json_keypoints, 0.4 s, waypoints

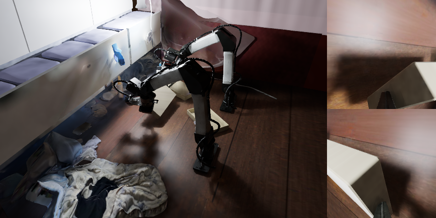R 354 -125 108, 25 57 -78, 22 -82 -53, 0. L 366 117 94, 23 -52 -82, 17 -81 56, 0. Camera -162 1102 851, 34 -76 -56, -91 -40 0
{"right": {"points": [324.3, -193.8, 201.8, 352.0, -117.1, 113.2, 356.4, -133.5, 102.7]}, "left": {"points": [339.1, 180.3, 192.8, 368.0, 109.4, 99.8, 364.7, 125.6, 88.6]}}

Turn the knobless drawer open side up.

{"right": {"points": [329.5, -181.6, 206.8, 380.9, -103.3, 131.1, 391.6, -119.0, 124.8]}, "left": {"points": [340.9, 178.7, 210.5, 390.6, 99.3, 134.9, 394.8, 115.2, 123.5]}}
